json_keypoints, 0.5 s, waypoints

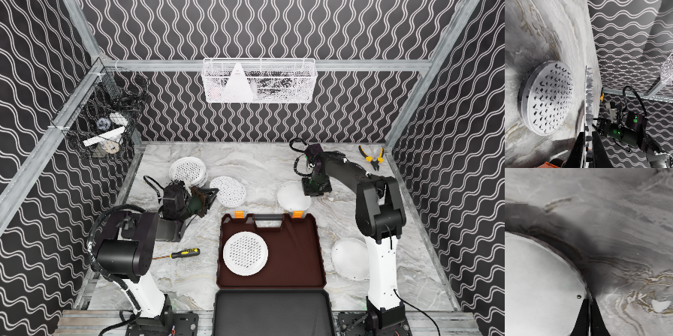R 449 -187 22, 14 1 -99, 8 -100 0, 3. L 407 182 101, 73 -62 -29, 23 -18 96, 10. Camera -123 48 879, 64 0 -77, 0 -100 0
{"right": {"points": [431.5, -187.6, 141.2, 447.7, -175.1, 22.4, 449.5, -198.1, 22.5]}, "left": {"points": [320.0, 256.8, 136.7, 410.8, 179.6, 116.0, 403.9, 185.2, 86.9]}}

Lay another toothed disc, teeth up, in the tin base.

{"right": {"points": [430.6, -187.1, 149.7, 447.6, -164.4, 31.3, 451.1, -204.7, 31.0]}, "left": {"points": [320.9, 256.9, 136.3, 410.4, 180.1, 111.6, 405.0, 184.4, 89.4]}}
